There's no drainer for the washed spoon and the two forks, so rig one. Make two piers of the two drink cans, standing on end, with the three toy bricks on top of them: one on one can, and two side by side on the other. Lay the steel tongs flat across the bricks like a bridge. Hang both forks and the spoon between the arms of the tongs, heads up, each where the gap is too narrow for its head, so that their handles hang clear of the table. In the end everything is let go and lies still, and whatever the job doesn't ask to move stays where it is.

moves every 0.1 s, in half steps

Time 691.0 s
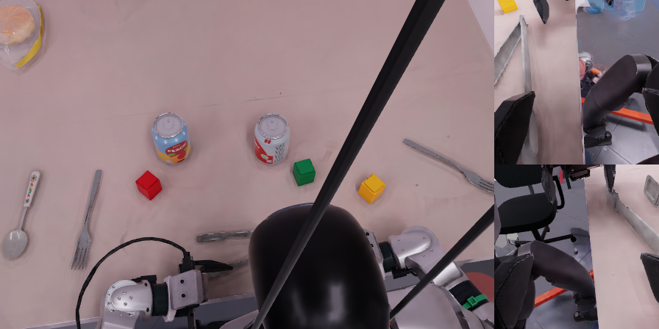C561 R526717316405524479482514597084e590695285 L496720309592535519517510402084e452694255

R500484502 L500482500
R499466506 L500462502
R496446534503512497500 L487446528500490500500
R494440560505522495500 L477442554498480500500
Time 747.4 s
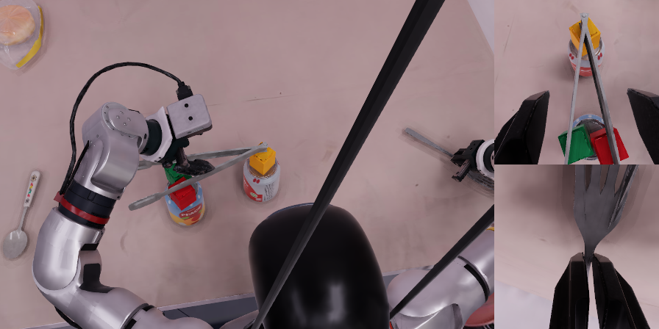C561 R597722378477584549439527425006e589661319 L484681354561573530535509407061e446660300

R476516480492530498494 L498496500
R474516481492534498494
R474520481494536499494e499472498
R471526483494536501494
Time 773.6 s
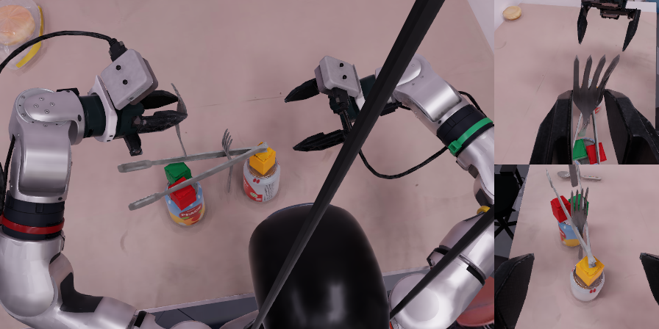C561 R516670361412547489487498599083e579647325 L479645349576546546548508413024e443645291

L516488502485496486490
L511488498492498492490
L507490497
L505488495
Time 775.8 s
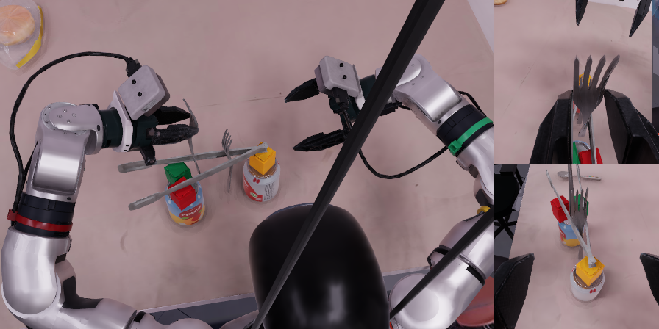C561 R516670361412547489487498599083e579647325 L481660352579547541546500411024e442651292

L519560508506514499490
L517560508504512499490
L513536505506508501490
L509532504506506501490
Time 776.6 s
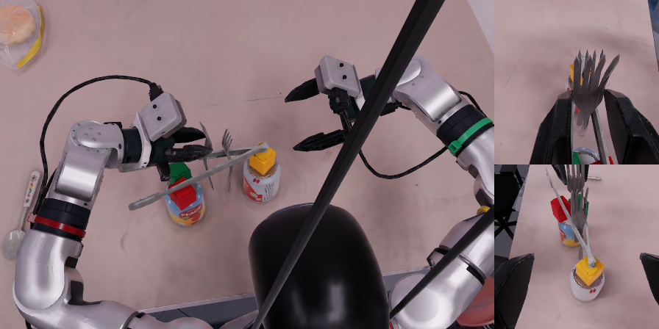C561 R516670361412547489487498599083e579647325 L485676354582546535539501408024e442659294

L503516503
L503514503
L504514501
L504514501
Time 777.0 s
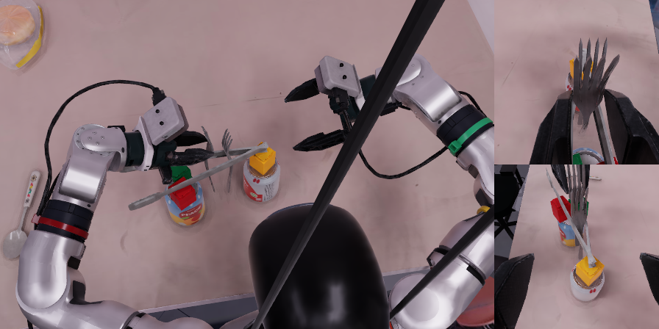C561 R516670361412547489487498599083e579647325 L485679355582546534538501408024e442661294

L503512503502502500490
L504506501
hold
hold
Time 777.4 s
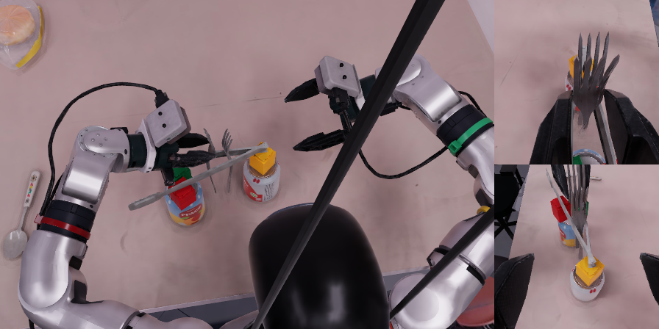C561 R516670361412547489487498599083e579647325 L486681355582546534537501407024e442662294

hold
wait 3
L500496500
L507498504
L513502505
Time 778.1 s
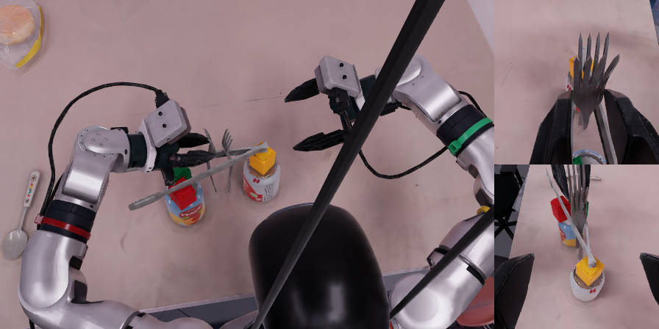C561 R516670361412547489487498599083e579647325 L486681355582545534537502407024e442662294

L513502505
L514504503
L514506503
L512506503
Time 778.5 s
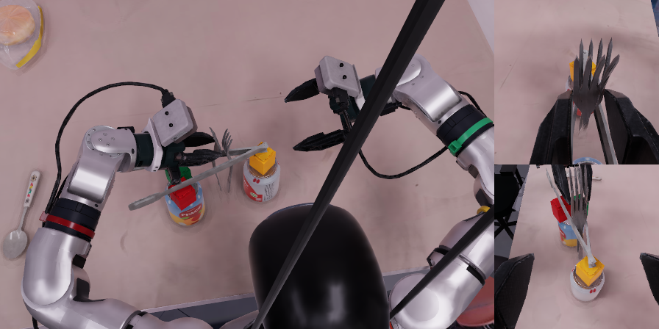C561 R516670361412547489487498599083e579647325 L488681356582545534537502407024e442662295

L510508502
L508510502
L506512499
L504510499
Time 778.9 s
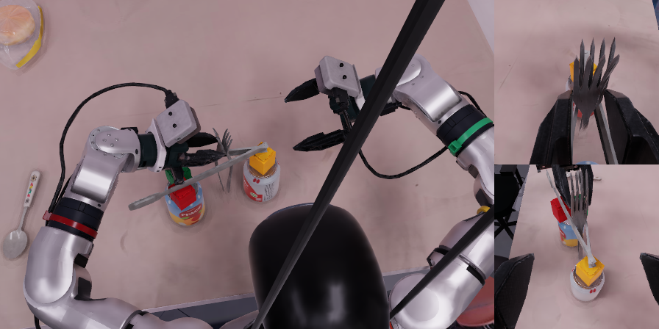C561 R516670361412547489487498599083e579647325 L489682356582545534538502407024e443663296

L502508499
L502506500
L502506499
L502504499
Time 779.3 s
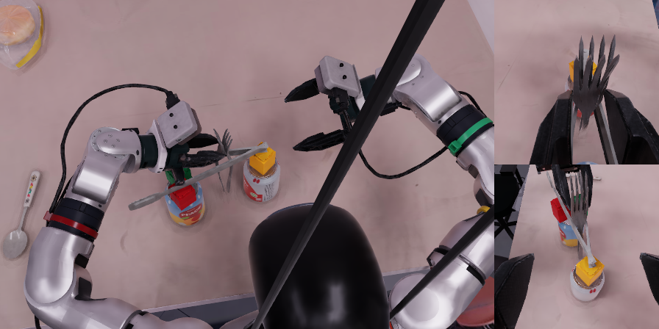C561 R516670361412547489487498599083e579647325 L489683356582545534537502407024e443663296

L502504499
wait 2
L502502500498502500520
L502502500498502500520
L500500500500500500515
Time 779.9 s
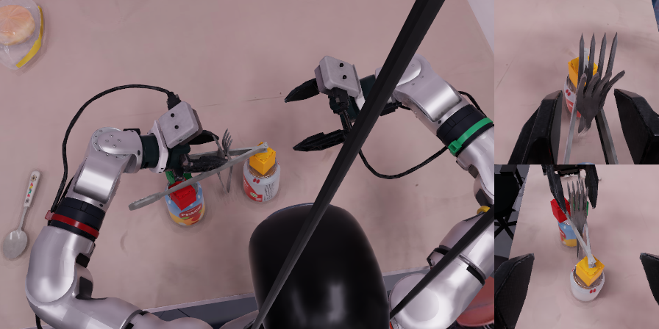C561 R516670361412547489487498599083e579647325 L490684356582545534537501407041e443663296

hold
hold
hold
hold
L490492498
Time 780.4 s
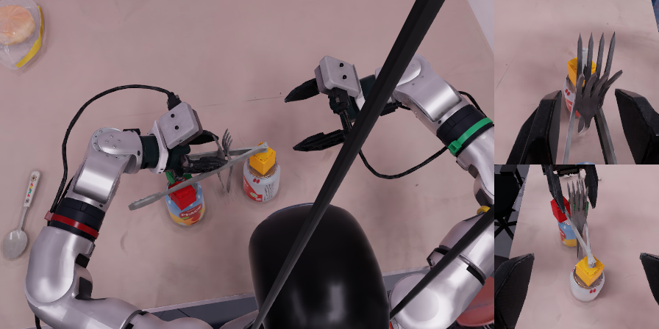C561 R516670361412547489487498599083e579647325 L490683356582546534537502407042e443663296

L483484494
L470470489
L462460485
L462462485502502509500
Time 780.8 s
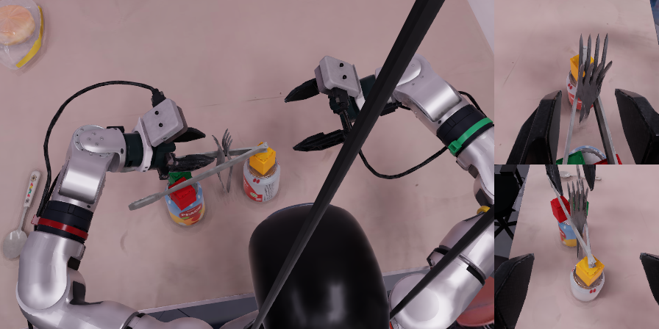C561 R516670361412547489487498599083e579647325 L484678354582546534537503407042e442660294

L468470488504502517500
L473482494507502530500
L478494497507502539500
L480502497508502543500
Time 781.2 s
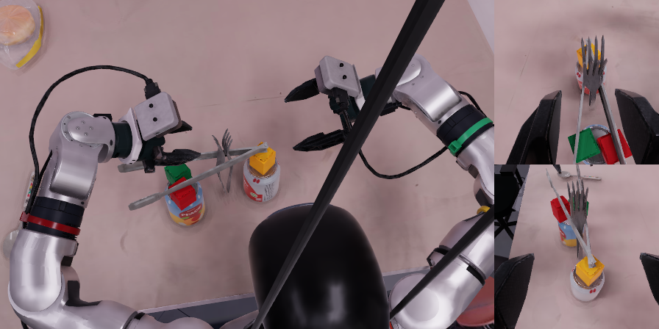C561 R516670361412547489487498599083e579647325 L480673354574557536534515407042e442655293

L478508497508504545500
L476508496508504545500
L474508496508504545500
L471508493508504545500
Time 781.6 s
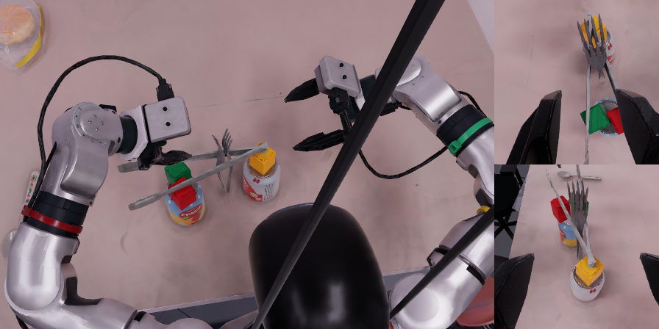C561 R516670361412547489487498599083e579647325 L476673353558572538524529407042e442652292

L469510493505504547500
L467510492507506547500
L465512490508506545500
L464512487508508545511
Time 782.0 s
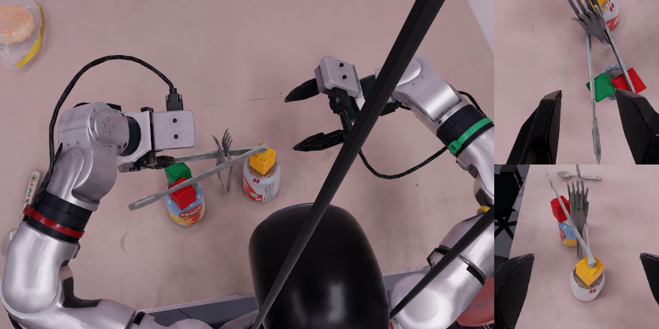C561 R516670361412547489487498599083e579647325 L472673351541582540512539409042e442649291

L464512487508510545511
L458514486508510545505
L456516486508510545500
L453518483508514545500
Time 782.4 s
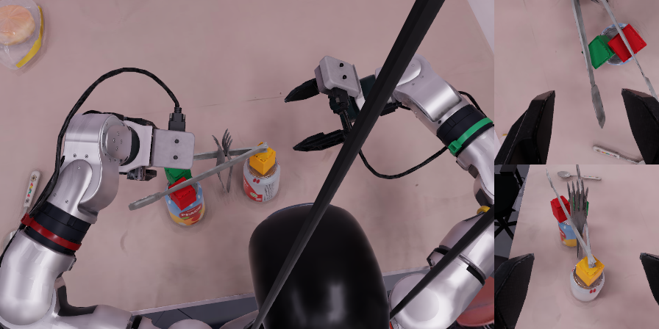C561 R516670361412547489487498599083e579647325 L464675348519588544493546411052e441648287

L451520480508516545500
L446524477506516545500
L444528475506518543500
L439532473506522543500
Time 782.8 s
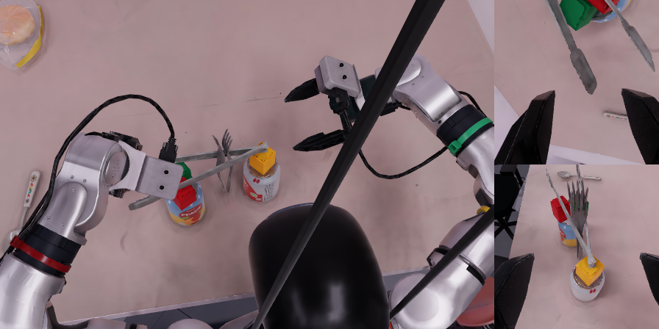C561 R516670361412547489487498599083e579647325 L454677344500588548472546416052e440648280

L437536471505524540500
L435540470503526538500
L435542470504526536500
L456532479500520525500
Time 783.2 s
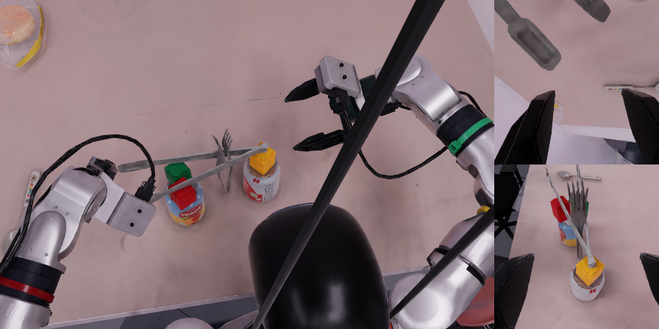C561 R516670361412547489487498599083e579647325 L443683339488584552451541423052e440647270

L456534479499520522500
L446540477500522525500
L446536477499518522500
L448540477497520522500
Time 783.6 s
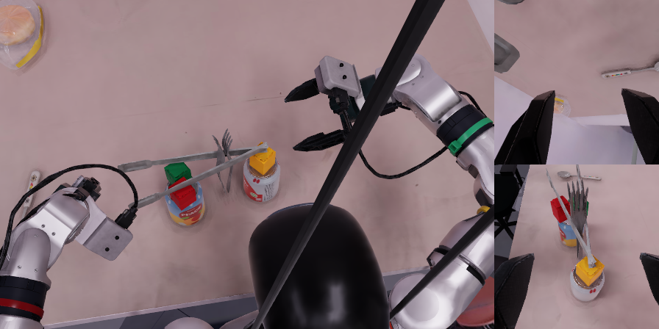C561 R516670361412547489487498599083e579647325 L435687336484581556436535431052e441647265

L440544477497524522500
L442540476495518519500
L442544476495522521500
L438548475494526523500
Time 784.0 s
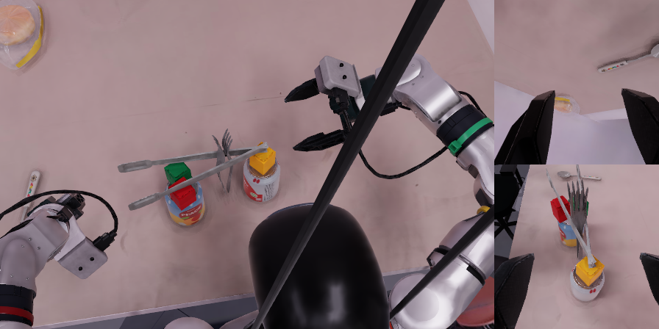C561 R516670361412547489487498599083e579647325 L427693333484579559423527442052e441646264

L442542476493520519500
L440542477491522520500
L437548479491526520500
L447540479492520519500
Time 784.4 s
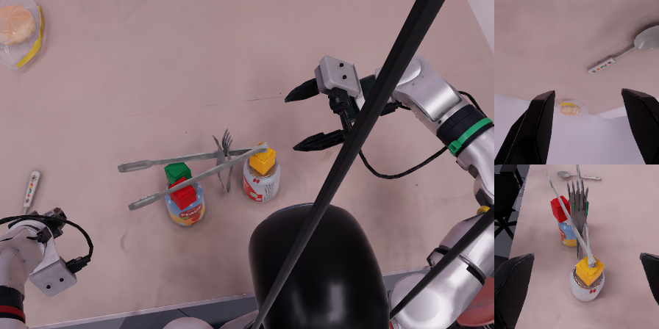C561 R516670361412547489487498599083e579647325 L419699331484579559413518454052e441647265

L445538481492522519500
L442542484489528520500
L430550483486534525500
L430546483486534525500
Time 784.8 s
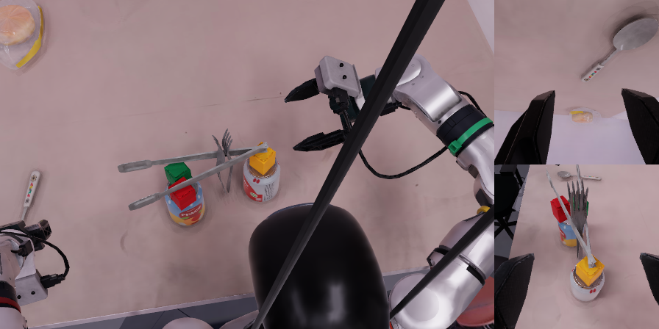C561 R516670361412547489487498599083e579647325 L411706330487580559405507469052e439650268

L448530484490522518500
L454526485490518516500
L458526486488518516500
L458530488488520516500
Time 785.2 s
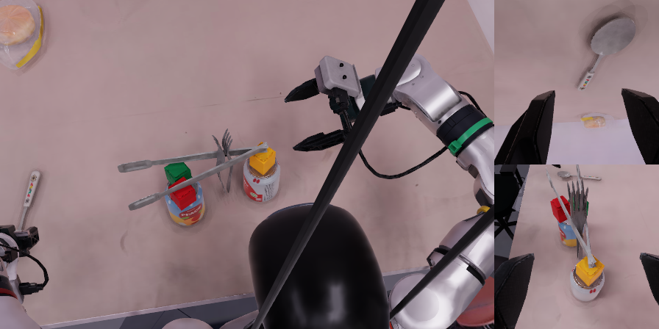C561 R516670361412547489487498599083e579647325 L404711331489581557401496486052e438654274

L465520483491514512500
L469518484491510510500
L475516486489510510500
L475518486489510510500
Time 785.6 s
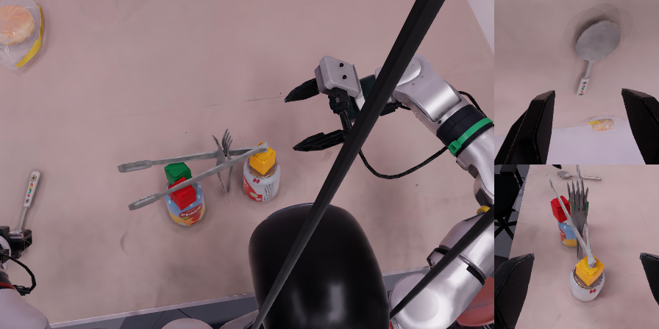C561 R516670361412547489487498599083e579647325 L401713331490582556400492495052e438657277

L473518483489510510500
L475518486491510510500
L475518484489510510500
L477514482490506508500
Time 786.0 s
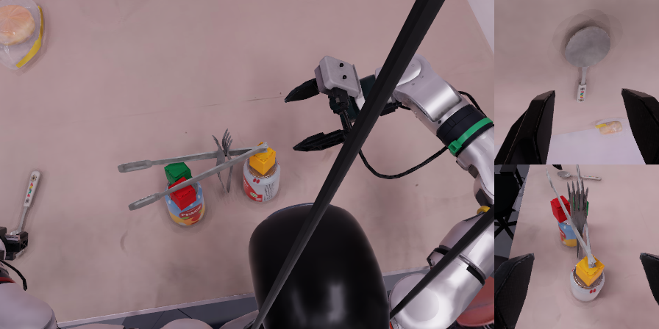C561 R516670361412547489487498599083e579647325 L399715332491583555401488502052e438659280

L482510481492502506500
L486508482495500505500
L490508483495498503500
L490506483493498503500e501494504
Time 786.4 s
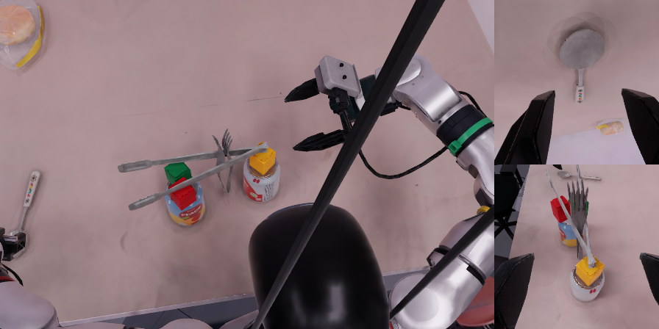C561 R516670361412547489487498599083e579647325 L397715331491584554401487504052e438660281

L492508484493498503500
L491508486
L495508488
L496498499
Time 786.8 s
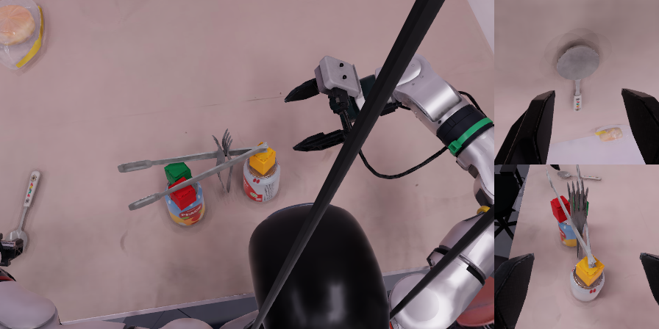C561 R516670361412547489487498599083e579647325 L396717329490585551401486503052e438660281

hold
hold
hold
hold
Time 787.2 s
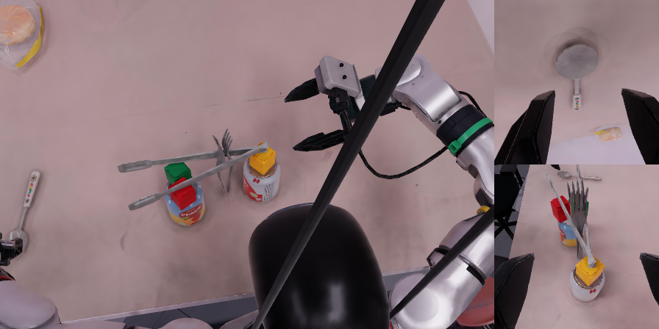C561 R516670361412547489487498599083e579647325 L396716329490585551401486503052e438660282

L501510504
L503520507500502498500
L501528506
L497526505
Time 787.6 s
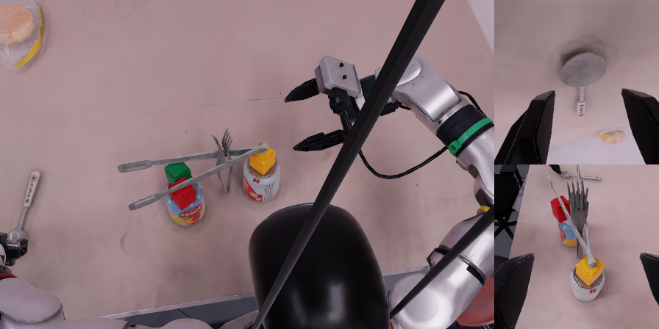C561 R516670361412547489487498599083e579647325 L397720330491585551401487505052e438662283

L497520505502500500500
L497514505
L497512503502502500500
L497512503
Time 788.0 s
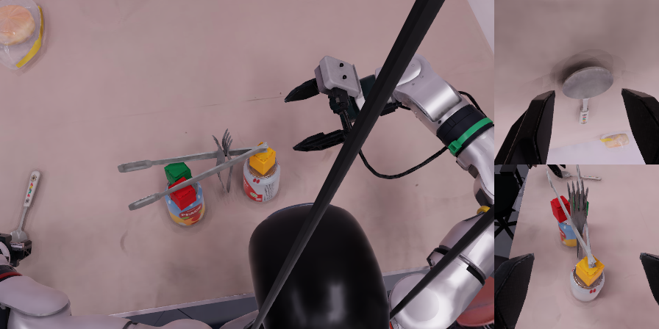C561 R516670361412547489487498599083e579647325 L397724332492585552401487505052e439666286

L495510503
L495508503
L496508501
L496506499
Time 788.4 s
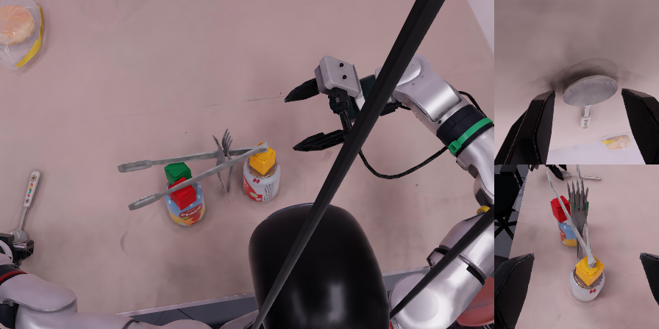C561 R516670361412547489487498599083e579647325 L397726333492585552401487506052e440669288

L496504499
L498504500e505510512
L499504498498498500460
L497504495498500500460
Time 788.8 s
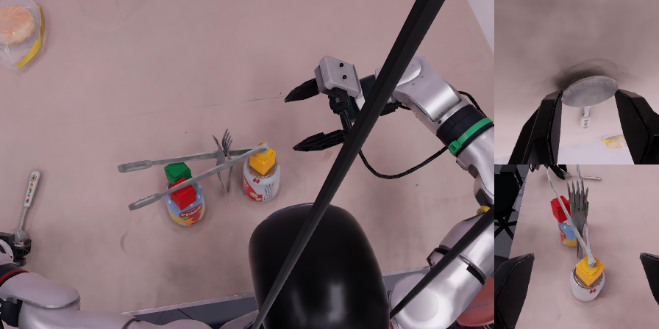C561 R516670361412547489487498599083e579647325 L397726333492584553401488506040e440670289

L497504493498500500460
L497502493498500500460
L499502496498500500460
L499502496
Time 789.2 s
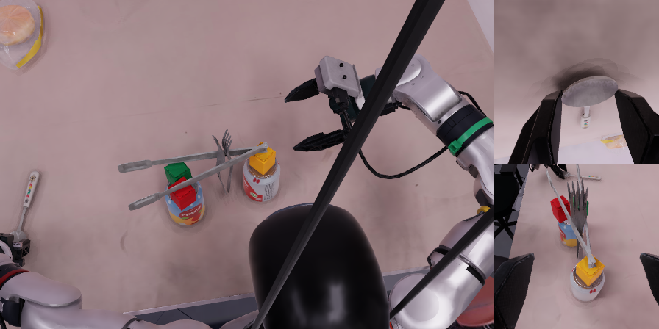C561 R516670361412547489487498599083e579647325 L397726333492585553401488506040e441671289

L499502498
L502504499
hold
hold
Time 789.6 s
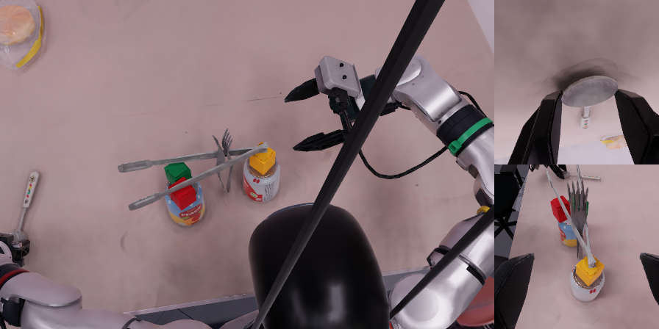C561 R516670361412547489487498599083e579647325 L397726333492585553401488506040e440670289

L500486498
L500472498
L513458507501494494490
L520452513502488492490
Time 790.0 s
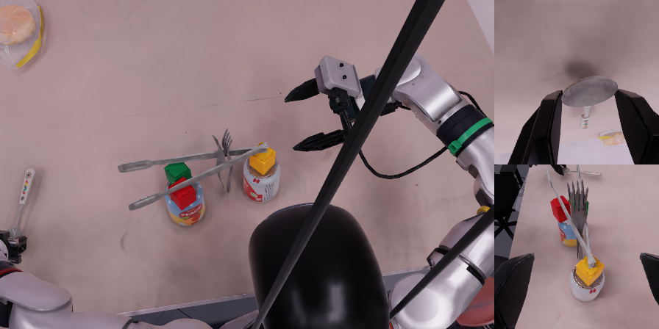C561 R516670361412547489487498599083e579647325 L397721333492585553401489503040e439665287

L519470508502490492490
L513492505
L503498505
L499492506
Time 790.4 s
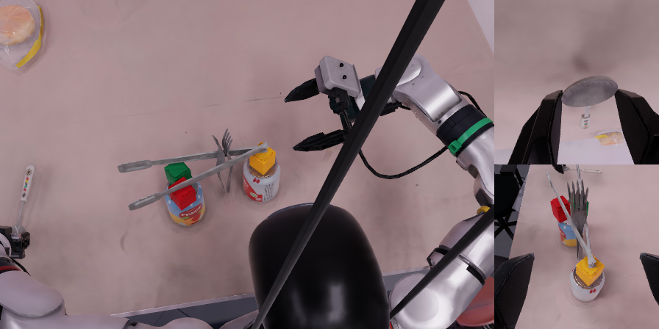C561 R516670361412547489487498599083e579647325 L399719333493586551400492500040e439661285

L498492508
L498492508
L498492508
L499494506
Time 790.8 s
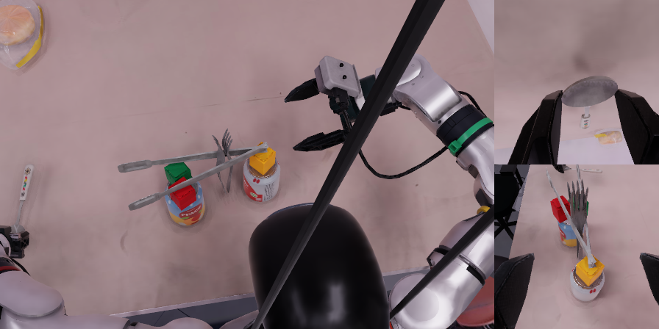C561 R516670361412547489487498599083e579647325 L399719333493585552400492499040e439661285

L501496504
L500496502
L500498502
hold
